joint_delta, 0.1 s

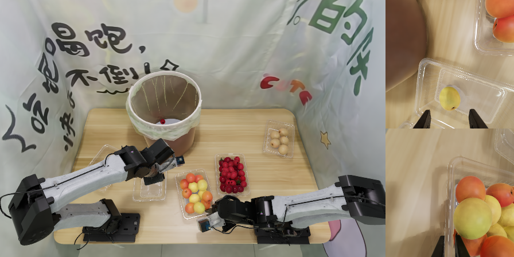R joints 88 63 16 -2 10 -31, 38 -45 37, 19 62 -76, 86 26 44, 13. L joints -51 67 44 -51 -13 26, 178 152 100, 35 -7 -93, -91 -26 -32, 43. Camera -152 21 898, 54 0 -84, 1 -100 1

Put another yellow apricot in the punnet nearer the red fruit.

R500502501493500497497 L435622675356530396499
